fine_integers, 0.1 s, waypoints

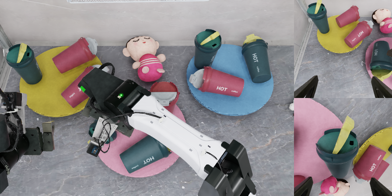R 355 125 153, 32 28 -90, 30 87 38, 92. L 295 299 225, 77 -1 -64, 0 -100 0, 93. Camera -4 -6 866, 51 3 -86, 1 -100 -2
35513,12461,15312,5258,27789,5022,9242,29517,29897,22469,28391,-25,13325,9340

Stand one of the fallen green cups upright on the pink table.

35643,12384,13604,5293,27913,4832,9336,29452,29882,22373,28411,-31,13297,9340
